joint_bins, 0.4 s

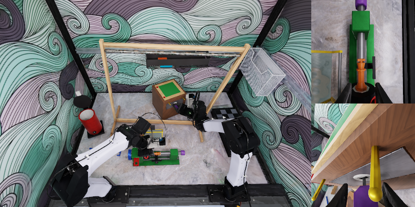R joints 18 113 58 38 -23 41, 483 -73 142, 71 65 -27, 30 -63 -71, 49. L joints -37 76 53 -48 22 47, 183 84 126, 1 -48 -88, -100 -3 0, 35. Camera -128 68 888, 65 0 -76, -1 -100 0

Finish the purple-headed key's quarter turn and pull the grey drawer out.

138 123 124 125 159 80 140 128 128 128 128 128 128 94
